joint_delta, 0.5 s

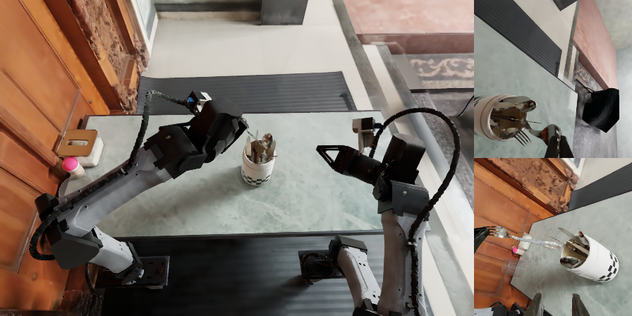R joints -16 43 53 -44 -54 20, 231 -235 308, 69 65 -33, 26 -65 -72, 26. L joints -57 88 95 -40 -26 -79, 298 -15 355, 77 -40 -49, 19 -60 78, 4. Camera -132 10 892, 51 -3 -86, -4 -100 1

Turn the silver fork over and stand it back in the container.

R500500500500500500501 L467662587379429461496
